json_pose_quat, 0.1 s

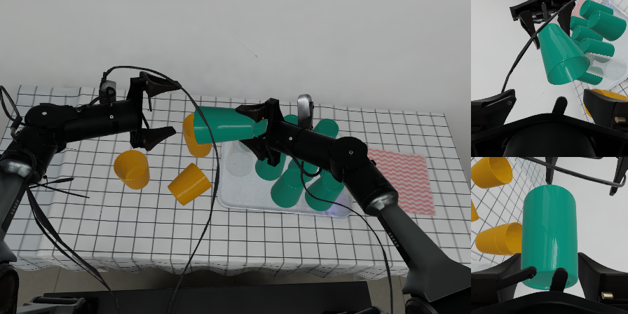R 369 -38 279, 51 76 -40, 43 18 89, 64. L 375 114 304, 48 -81 -32, -39 13 -91, 99. Camera 5 10 838, 45 -5 -89, 4 -100 8
{"right": {"position": [0.369, -0.038, 0.279], "rotation": [0.089, 0.344, 0.762, 0.541], "gripper": 0.064}, "left": {"position": [0.375, 0.114, 0.304], "rotation": [0.075, -0.322, 0.747, -0.576], "gripper": 0.099}}

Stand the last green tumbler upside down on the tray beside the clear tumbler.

{"right": {"position": [0.357, -0.054, 0.281], "rotation": [0.134, 0.295, 0.815, 0.480], "gripper": 0.023}, "left": {"position": [0.370, 0.137, 0.284], "rotation": [0.124, -0.310, 0.803, -0.494], "gripper": 0.100}}
